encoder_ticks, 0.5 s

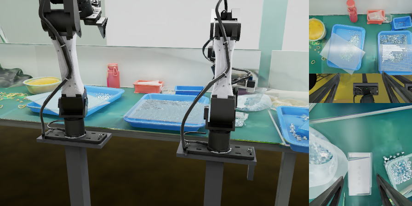R joints 2 123 88 -61 24 102, 378 -281 31, -8 -40 -91, -99 15 2, 70. L joints 13 77 100 -86 6 12, 270 274 324, 47 1 -88, -1 -100 -1, 92. Camera -807 -226 418, 93 22 -30, 23 -97 0
2074,3449,3046,1352,2321,3212,70,2192,2920,3183,1074,2118,2188,92

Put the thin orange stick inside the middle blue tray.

2079,3399,3085,1277,2319,3217,69,2192,2920,3183,1074,2118,2188,92
